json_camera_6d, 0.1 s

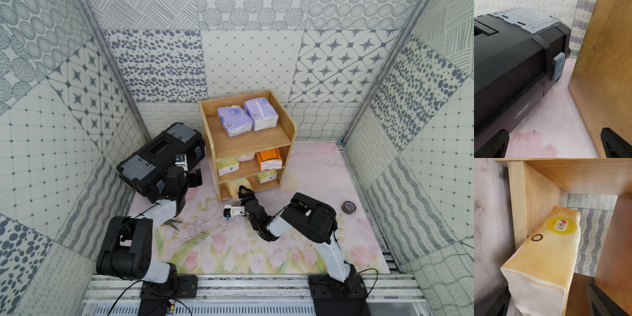R 27 170 965, -32 -51 80, -12 -81 -57, 72. L -216 58 923, 2 -42 91, 100 -6 -5, 91. Camera 900, 0 -64 -77
{"right": {"position": [0.027, 0.170, 0.965], "rotation": [-0.939, 0.279, -0.201, -0.121, -0.815, -0.567], "gripper": 0.072}, "left": {"position": [-0.216, 0.058, 0.923], "rotation": [-0.081, -0.903, -0.422, 0.996, -0.064, -0.055], "gripper": 0.091}}

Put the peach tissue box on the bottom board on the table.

{"right": {"position": [0.027, 0.170, 0.965], "rotation": [-0.942, 0.272, -0.198, -0.119, -0.820, -0.559], "gripper": 0.031}, "left": {"position": [-0.216, 0.058, 0.923], "rotation": [-0.080, -0.902, -0.423, 0.997, -0.063, -0.054], "gripper": 0.091}}
